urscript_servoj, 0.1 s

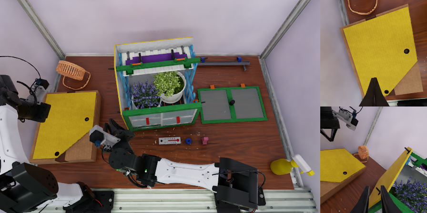R joints 76 111 76 26 47 -20, 245 189 240, 87 49 -11, 48 -75 46, 21. L joints 31 90 88 -70 9 43, 312 452 199, 32 1 -95, -24 -97 -10, 0. Camera 9 11 875, 42 0 -91, -2 -100 -1
servoj([1.3212, 1.9389, 1.3294, 0.4498, 0.8157, -0.3549]) # right
rq_move(197) # right
servoj([0.5336, 1.5791, 1.5354, -1.2210, 0.1573, 0.7546]) # left
rq_move(255) # left

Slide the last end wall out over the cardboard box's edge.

servoj([1.3142, 1.9172, 1.2005, 0.6694, 0.6626, -0.6051]) # right
rq_move(111) # right
servoj([0.5332, 1.6581, 1.5145, -1.1460, -0.0722, 0.6120]) # left
